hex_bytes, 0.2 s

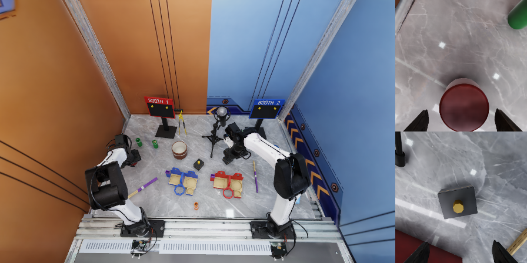R 195 802 459, -2 99 13, 92 -4 39, 69. L -391 845 464, -19 93 33, 87 0 49, 72. Camera 892, 0 78 63, 100 1 0

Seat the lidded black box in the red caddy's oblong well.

82E80284781A7FB7944218008008008008008003D4
